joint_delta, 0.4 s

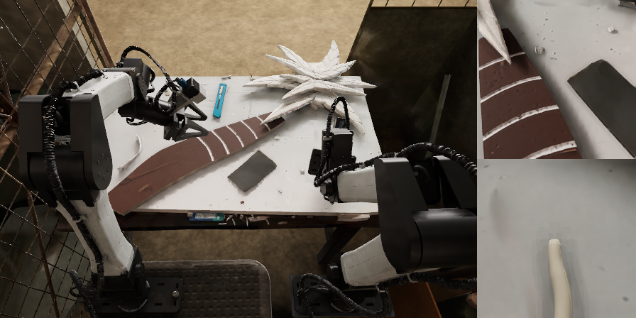R joints 3 84 22 20 14 11, 336 -243 26, 72 -21 -66, -25 -97 3, 10. L joints 1 107 76 -51 59 79, 366 85 126, 10 -85 -52, -99 -12 2, 46. Camera -117 -8 705, 55 1 -84, 0 -100 -1

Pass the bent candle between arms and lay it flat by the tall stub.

R462401538427279330493 L500500500500500500499
